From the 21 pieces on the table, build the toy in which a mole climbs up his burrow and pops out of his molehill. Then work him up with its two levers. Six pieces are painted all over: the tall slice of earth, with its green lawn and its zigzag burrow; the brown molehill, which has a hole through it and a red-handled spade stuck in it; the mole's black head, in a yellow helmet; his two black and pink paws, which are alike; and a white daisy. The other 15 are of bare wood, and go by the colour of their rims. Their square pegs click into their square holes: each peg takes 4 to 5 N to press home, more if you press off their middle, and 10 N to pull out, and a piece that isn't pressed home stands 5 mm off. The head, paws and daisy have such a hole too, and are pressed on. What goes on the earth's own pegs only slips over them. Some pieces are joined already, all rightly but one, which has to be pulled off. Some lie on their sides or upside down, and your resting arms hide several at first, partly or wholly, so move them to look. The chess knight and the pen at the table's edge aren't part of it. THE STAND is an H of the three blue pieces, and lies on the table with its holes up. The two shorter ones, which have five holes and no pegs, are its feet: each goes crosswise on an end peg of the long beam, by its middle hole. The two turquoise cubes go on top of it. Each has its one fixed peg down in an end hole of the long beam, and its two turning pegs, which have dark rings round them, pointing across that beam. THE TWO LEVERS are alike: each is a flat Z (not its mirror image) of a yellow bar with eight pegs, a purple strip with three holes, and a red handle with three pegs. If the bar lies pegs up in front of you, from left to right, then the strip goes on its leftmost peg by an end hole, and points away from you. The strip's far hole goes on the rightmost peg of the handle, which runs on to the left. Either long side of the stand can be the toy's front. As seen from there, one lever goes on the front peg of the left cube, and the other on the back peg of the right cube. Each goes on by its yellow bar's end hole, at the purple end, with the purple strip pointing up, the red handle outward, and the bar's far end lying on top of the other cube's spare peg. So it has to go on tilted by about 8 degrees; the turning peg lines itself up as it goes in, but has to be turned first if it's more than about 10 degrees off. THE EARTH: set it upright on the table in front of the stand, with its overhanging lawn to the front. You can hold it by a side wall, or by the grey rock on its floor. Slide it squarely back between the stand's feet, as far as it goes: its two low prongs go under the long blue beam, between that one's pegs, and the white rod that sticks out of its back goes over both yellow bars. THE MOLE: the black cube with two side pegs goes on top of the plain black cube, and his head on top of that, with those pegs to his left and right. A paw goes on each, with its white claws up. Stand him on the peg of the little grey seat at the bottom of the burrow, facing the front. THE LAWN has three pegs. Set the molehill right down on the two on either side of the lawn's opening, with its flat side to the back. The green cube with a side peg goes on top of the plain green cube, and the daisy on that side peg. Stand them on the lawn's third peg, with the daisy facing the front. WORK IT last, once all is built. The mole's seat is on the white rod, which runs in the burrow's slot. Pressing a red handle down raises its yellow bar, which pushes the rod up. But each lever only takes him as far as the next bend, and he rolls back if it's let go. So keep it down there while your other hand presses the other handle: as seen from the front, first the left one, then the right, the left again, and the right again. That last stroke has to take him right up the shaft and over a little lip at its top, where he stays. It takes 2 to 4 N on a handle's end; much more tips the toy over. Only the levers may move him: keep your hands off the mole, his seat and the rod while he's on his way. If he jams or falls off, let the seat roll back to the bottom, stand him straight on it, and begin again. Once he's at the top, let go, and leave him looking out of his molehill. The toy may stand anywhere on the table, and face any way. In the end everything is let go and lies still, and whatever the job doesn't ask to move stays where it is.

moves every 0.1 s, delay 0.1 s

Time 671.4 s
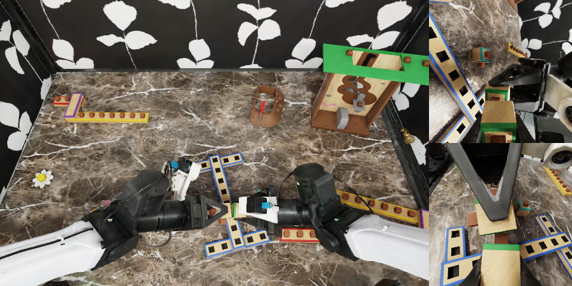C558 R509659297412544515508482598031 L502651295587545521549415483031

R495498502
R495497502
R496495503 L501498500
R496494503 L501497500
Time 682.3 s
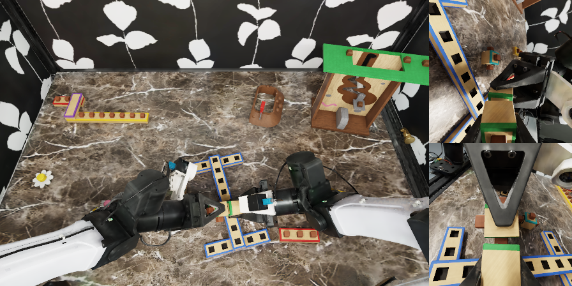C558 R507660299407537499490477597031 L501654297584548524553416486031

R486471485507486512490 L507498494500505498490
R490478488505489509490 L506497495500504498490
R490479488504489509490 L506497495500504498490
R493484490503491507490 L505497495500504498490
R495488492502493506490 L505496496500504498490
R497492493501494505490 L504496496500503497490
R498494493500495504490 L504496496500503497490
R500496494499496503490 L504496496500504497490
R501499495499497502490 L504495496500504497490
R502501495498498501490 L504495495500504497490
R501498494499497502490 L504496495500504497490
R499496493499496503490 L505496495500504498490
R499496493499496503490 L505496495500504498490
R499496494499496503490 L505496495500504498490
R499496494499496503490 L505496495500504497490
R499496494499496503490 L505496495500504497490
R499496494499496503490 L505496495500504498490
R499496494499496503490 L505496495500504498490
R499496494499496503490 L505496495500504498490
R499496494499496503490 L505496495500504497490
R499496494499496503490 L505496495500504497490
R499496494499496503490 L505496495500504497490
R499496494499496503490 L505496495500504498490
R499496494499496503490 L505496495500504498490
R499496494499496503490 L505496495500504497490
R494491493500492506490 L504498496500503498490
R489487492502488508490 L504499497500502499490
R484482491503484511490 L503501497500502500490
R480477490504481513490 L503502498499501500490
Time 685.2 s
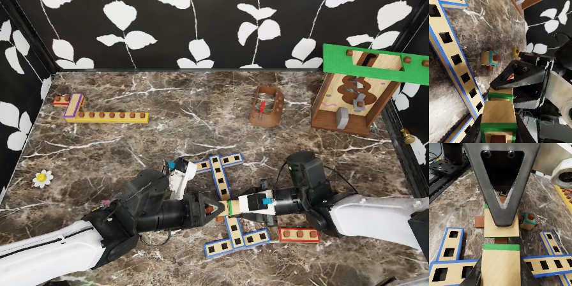C558 R506660299407537499490477597031 L500654297584549525553416486031

R478468485506479516490 L505502497
R477460478508476518490 L507502495499504500490
R478459478509473517490 L509501493499505499490
R479459479511469517490 L509501493499505499490
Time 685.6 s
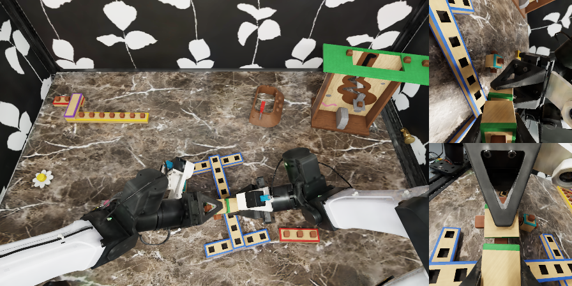C558 R505661301407536496487476596031 L499654298582550527554417487031

R480462477507473522490 L509500493499505499490
R482467472502479527490 L510500490499506498490
R483463468499487524490 L511500487498508498490
R483456467500492517490 L512499488498508497490
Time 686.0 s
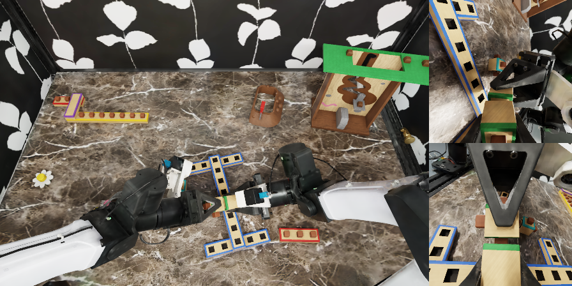C558 R504662302406533493484474595031 L498655299581551529556418488031

R482451472506488509490 L511497490499507497490
R480449478512483503490 L510498493499505497490
R480456479511479509490 L509500494499504499490
R480465478508477515490 L508503494499504500490
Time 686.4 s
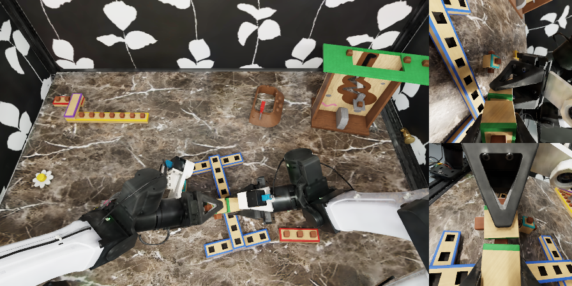C558 R505659301406535497488477597031 L499653298583548528553416487031

R485477480505481515490 L507504492499505500490
R489484483503485512490 L506503493499504500490
R491483483503486511490 L507501493500505499490
R494486486501489509490 L506501493499504499490
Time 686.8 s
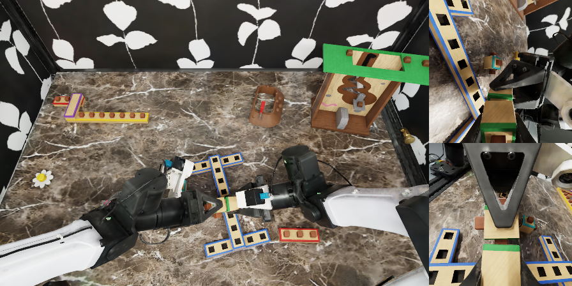C558 R505660301407535496486476596031 L499654299583549528554416488031

R496491488500491507490 L505500494500504499490
R498495489499493505490 L504500494500504499490
R500498491498494504490 L504499494500504499490
R500498491498495504490 L504499494500504499490
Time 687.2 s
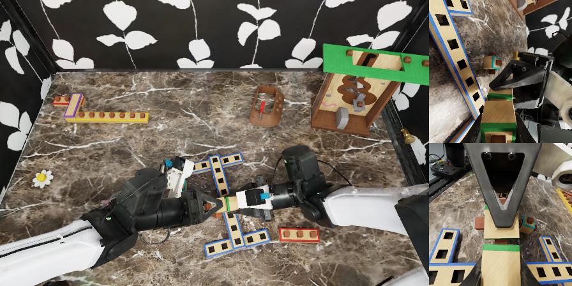C558 R505660301406535495486476596031 L499653299583549528553416487031

R501501492497496503490 L504499495499503499490
R503503493496497501490 L503499495499503499490
R504505493496498500490 L503499495499503499490
R502503492496497501490 L503499495499503499490
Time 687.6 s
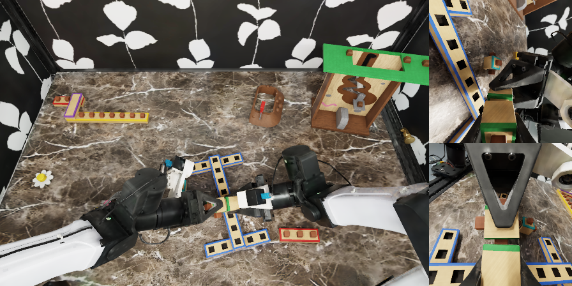C558 R505660301406534495486476596031 L499653299583549528553416487031

R501501491497496502490 L504500494499504499490
R501501491497496502490 L504500494499504499490
R501501491497496502490 L504499494499504499490
R501501491497496502490 L504499494499504499490
R501501492497496502490 L504500494499504499490
R501501492497496502490 L504500493499504499490
R501501492497497501490 L504500494499504499490
R501501493496497501490 L504500494499503499490
R501501493496498501490 L504500494499503499490
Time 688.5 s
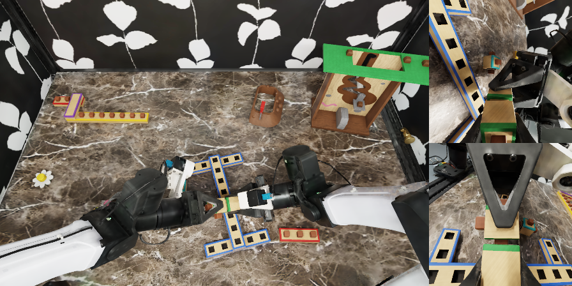C558 R505660301406533494485475596031 L500653299583548528553416487031

R501501493496498500490 L504500494499503499490
R501501493496498500490 L503500495499503499490
R501501493496498500490 L503500495499503499490
R501501493496498500490 L503500495499503499490
R501501493496498500490 L503500495499503499490
R501501493496498500490 L503500495499503499490
R501501493496498500490 L503500495499503499490
R501501494496498500490 L503500494499503499490
R493490492501495504490 L503501496499502500490
R485479490505491507490 L503502499499501501490
R481470484507487511490 L504504498
R476461479510483514490 L505505497
R477462480510483514490 L504505498499502501490
R478463480509483515490 L503505499
R477462480509482515490 L503506499499502500490
R477461479510481516490 L504505498
R477462479510481516490 L504505498499503499490
R477462479509481516490 L504504497500503499490
R477462479510481516490 L504504498499503499490
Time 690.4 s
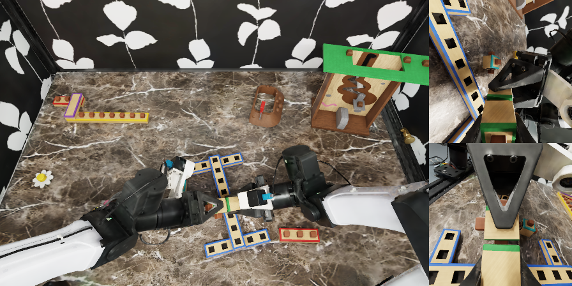C558 R505660301406532493485475595031 L500653299583548527553416487031

R477461479510481515490 L505503497499504499490
R478462479510482515490 L505503497499503500490
R478463480510483514490 L505502497
R479464481509484513490 L505502497
